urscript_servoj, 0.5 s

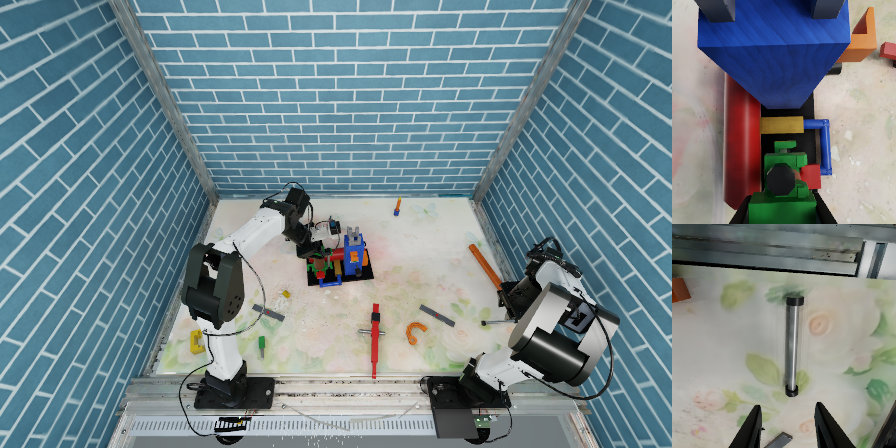R joints -38 85 54 -57 -1 47, 195 -457 78, 2 -2 -100, -100 -7 -1, 33. L joints -21 109 90 -55 26 58, 369 86 139, 8 -50 -86, -99 -13 -1, 36. Camera -123 35 861, 64 0 -77, 0 -100 -1
servoj([-0.6693, 1.4907, 0.9476, -0.9962, -0.0113, 0.8271]) # right
rq_move(165) # right
servoj([-0.3585, 1.9104, 1.5773, -0.9528, 0.4547, 1.0195]) # left
rq_move(158) # left

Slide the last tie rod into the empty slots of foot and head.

servoj([-0.6693, 1.5016, 0.9474, -1.0098, -0.0156, 0.8310]) # right
rq_move(167) # right
servoj([-0.3622, 1.9190, 1.5770, -0.9619, 0.4434, 1.0182]) # left
rq_move(255) # left
